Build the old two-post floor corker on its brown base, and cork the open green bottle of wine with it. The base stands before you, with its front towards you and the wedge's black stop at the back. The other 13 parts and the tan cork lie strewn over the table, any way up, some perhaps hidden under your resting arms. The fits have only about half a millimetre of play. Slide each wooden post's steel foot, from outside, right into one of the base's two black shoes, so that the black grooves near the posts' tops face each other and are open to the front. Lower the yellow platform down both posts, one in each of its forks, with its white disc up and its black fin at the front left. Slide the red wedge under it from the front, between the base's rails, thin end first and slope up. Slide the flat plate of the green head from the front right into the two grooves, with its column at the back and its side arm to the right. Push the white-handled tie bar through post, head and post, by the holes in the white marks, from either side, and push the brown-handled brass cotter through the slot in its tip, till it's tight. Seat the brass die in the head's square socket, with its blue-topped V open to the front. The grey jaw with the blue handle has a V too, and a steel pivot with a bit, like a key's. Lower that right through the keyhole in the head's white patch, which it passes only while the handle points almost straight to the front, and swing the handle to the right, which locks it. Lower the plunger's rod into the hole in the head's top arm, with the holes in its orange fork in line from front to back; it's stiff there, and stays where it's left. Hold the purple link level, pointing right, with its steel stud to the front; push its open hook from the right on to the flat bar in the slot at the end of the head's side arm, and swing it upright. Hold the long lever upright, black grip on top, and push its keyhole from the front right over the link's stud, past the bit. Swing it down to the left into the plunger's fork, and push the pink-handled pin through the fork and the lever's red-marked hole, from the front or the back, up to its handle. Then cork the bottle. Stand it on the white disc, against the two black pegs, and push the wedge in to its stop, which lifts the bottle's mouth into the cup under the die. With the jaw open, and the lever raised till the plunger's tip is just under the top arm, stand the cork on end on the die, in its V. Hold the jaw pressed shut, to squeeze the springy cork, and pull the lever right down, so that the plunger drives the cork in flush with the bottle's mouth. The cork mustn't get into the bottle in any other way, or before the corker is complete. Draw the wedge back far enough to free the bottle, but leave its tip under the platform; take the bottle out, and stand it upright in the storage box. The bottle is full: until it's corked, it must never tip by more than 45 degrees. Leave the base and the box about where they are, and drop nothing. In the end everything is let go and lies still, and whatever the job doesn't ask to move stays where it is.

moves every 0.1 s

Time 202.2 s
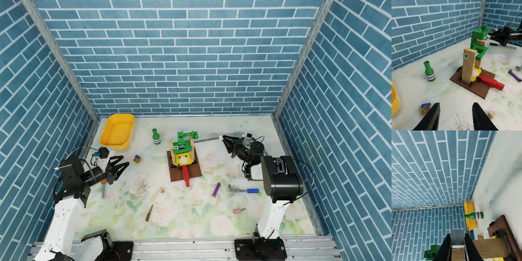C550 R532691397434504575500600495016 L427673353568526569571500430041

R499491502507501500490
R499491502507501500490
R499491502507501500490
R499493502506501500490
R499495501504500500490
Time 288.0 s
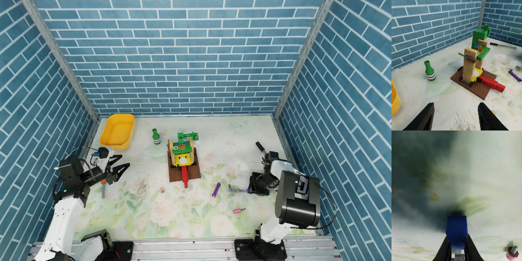C550 R563727343470595502499502400016 L427673353568526569571499430055

R500499501499500500484
R500499501500499500484
R500499501500499500484
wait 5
R500491499500500500490
R500484498
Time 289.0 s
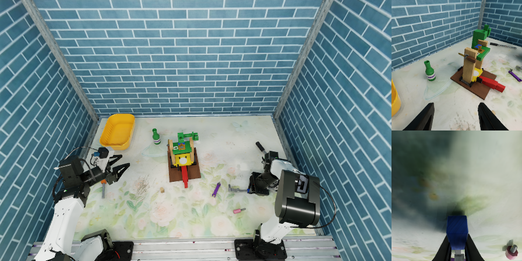C550 R563727343469595501499500400017 L427673353568526569571499430055

R499471497499499501490
R499460496
R494456498505493500490
R489458497510487500490
R483466494513482500490
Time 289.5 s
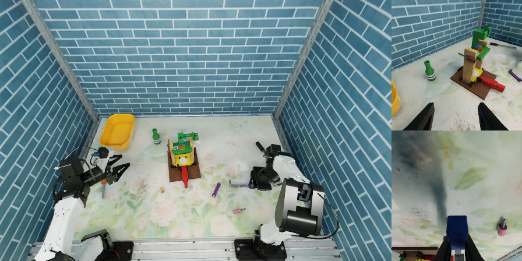C550 R561714344470595504507506400017 L427673353568526569571499430055

R481472493515480500490
R480476494516479501490
R479480492517478501490
R479485491516478501490
R479486491517477501490
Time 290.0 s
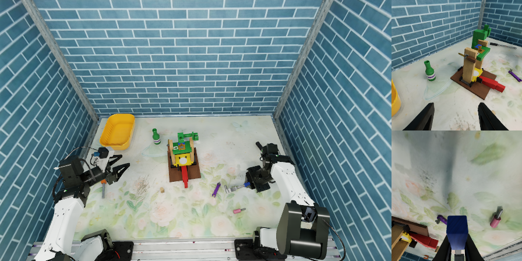C550 R554706341469594514533524409017 L427673353568526569571499430055

R480487495518477501490
R480488497519477501490
R480489500519477501490
R481489503520477501490
R482489506521478500490
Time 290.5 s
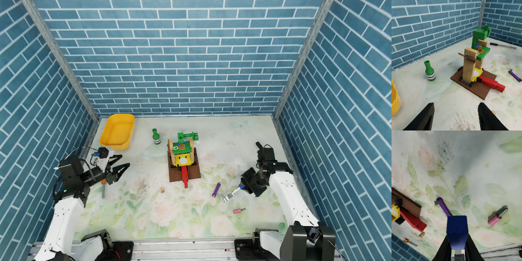C550 R547702338465591521557538427017 L427673353568526569571499430055

R482489508522477500490
R481488509522477500490
R481488511523477500490
R481488512523477500490
R481487512523477501490
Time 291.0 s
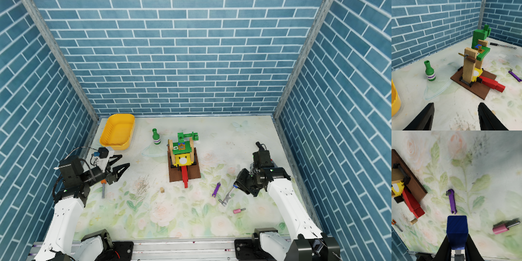C550 R541700339460587528574549455017 L427673353568526569571499430055

R482486513523478501490
R483487512522481501490
R484487511520483501490
R488489510516488501490
R490488510515490502490
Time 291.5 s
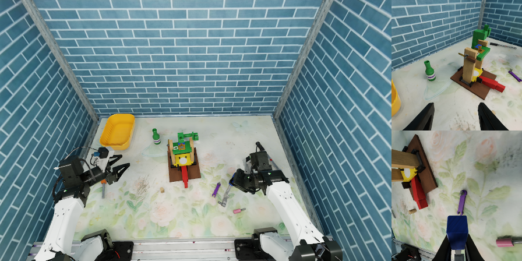C550 R537698340455583533582553479017 L427673353568526569571499430055

R490489510514490502490
R488488509515489502490
R487487509516488502490
R489489508514490502490
R492490508511493502490
